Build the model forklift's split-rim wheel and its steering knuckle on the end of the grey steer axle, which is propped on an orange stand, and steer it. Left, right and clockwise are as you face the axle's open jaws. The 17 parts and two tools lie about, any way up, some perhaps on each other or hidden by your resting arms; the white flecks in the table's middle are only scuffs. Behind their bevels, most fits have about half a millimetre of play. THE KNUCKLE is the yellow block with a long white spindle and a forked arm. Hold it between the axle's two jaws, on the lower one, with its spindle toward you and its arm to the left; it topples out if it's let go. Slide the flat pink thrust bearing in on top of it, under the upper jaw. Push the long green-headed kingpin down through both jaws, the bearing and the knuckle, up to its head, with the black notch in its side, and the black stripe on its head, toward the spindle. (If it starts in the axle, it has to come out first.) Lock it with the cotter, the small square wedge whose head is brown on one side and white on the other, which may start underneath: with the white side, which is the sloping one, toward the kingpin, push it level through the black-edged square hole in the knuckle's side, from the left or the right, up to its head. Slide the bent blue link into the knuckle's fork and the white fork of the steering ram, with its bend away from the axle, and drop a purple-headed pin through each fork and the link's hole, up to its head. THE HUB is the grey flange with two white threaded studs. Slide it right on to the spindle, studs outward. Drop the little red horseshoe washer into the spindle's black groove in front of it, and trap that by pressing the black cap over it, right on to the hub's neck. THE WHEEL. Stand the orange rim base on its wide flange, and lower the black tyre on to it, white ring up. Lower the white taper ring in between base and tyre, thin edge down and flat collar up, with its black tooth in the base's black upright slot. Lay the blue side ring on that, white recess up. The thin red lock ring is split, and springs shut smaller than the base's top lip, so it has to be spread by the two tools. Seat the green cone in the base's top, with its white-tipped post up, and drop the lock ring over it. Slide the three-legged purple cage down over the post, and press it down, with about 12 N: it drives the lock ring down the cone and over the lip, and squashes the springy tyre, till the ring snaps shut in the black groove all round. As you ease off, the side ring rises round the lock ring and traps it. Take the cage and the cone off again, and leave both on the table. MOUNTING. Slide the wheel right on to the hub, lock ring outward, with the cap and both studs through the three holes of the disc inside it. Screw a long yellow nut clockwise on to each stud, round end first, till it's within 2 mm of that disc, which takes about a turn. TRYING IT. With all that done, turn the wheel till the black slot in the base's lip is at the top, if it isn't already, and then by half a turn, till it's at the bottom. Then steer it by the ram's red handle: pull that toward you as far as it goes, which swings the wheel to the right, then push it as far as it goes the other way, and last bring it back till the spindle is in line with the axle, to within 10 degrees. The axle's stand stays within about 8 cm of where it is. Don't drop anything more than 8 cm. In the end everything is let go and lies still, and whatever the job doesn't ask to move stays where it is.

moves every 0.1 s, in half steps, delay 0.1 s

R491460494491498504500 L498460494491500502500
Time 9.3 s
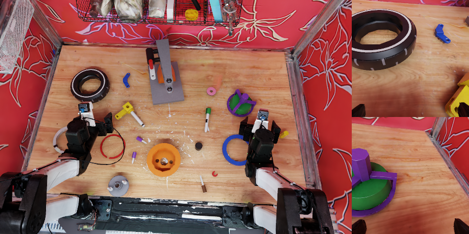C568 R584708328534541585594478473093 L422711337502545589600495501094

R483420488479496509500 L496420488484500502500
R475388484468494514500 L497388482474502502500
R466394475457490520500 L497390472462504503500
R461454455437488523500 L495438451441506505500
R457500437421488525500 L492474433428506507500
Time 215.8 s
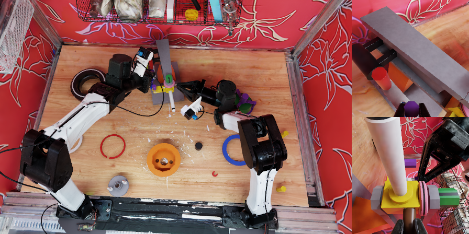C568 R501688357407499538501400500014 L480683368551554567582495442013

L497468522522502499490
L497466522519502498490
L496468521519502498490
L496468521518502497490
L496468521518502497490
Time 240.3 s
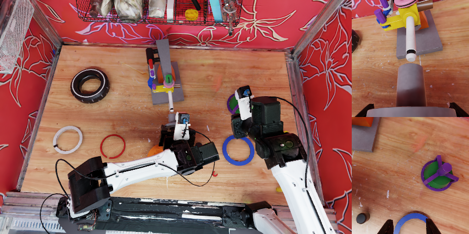C568 R553673319489578562596493525036 L499693317477548585596527511075

R515496494484514505500 L501494502
R512496493484514505500 L500496500
R509500496488510504500
R506500501491506502500
R504502505
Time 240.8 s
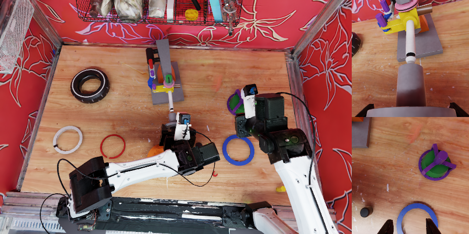C568 R555673317492582556598498518036 L499692318477545586596527512075

R500498507
R500496510
R500494510
R500496510
R500498507
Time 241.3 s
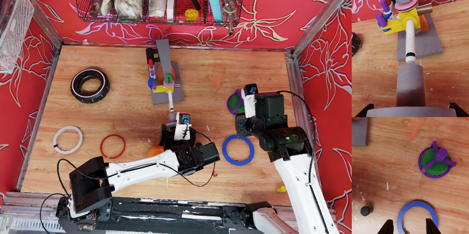C568 R556673317492583555599498517036 L499692318477545586596527511075

hold
hold
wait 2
L499500506
L498500511498498497490
L498500511
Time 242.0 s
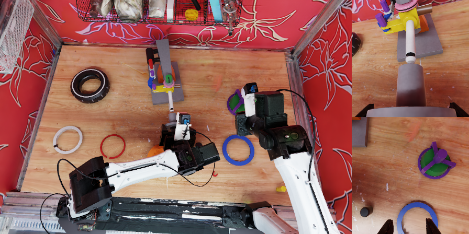C568 R556673317492583555599498516036 L499692318477545586596527511075

L498500511
L499500516
L499500516
L498500514
L500500510
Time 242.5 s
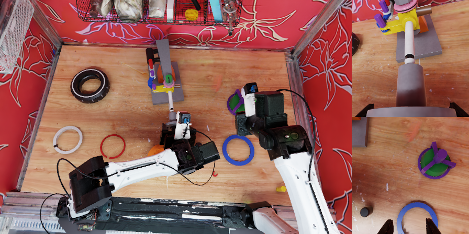C568 R556673317492583555599498516036 L499692318477545586596527511075

L500500507
L499500506
L501500504
hold
hold
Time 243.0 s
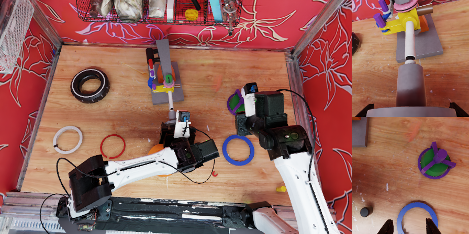C568 R556673317492583555599498516036 L499693319477546585596527511075

hold
hold
L500498507
L498500511
L498500517
L498500517
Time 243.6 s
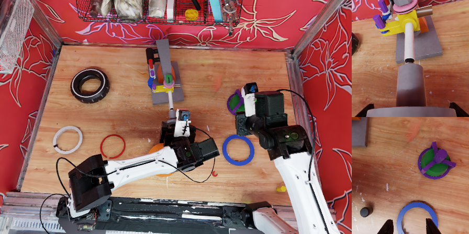C568 R556673318492583555599498516036 L499692320477547585596526512075

L498500511
L501500504
hold
hold
hold
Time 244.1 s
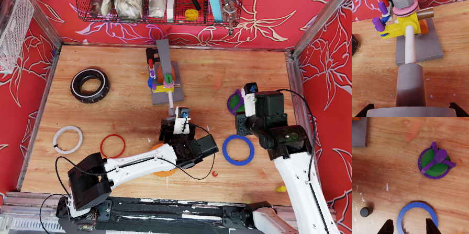C568 R556673318492583555599498516036 L499692322477547585596526511075

L498500514503500500508
L496500528
L495500539
L492502546
L494504545
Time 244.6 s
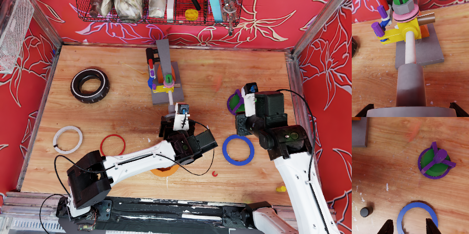C568 R556673318492583555599498516036 L498692326477547585596526512075

L498504544
L497504545
L498504544
L499504536
L501504532
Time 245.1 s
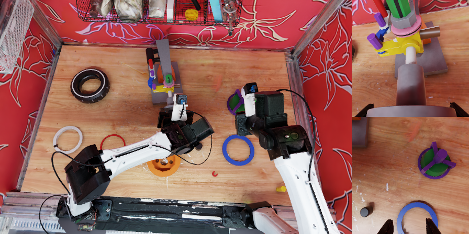C568 R556673317492583555599498517036 L497692334478547585596526511075

L502504529
L502504529
L502504526
L501502524
L501502524
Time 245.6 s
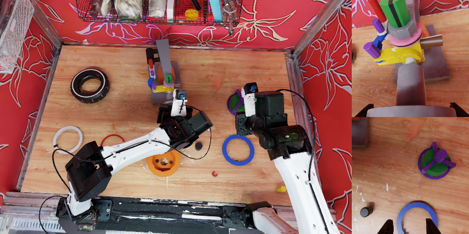C568 R556673318492583555599498517036 L497692338477547585596527511075

L502502526
L503502523
L503502518
L503502510
L504502509
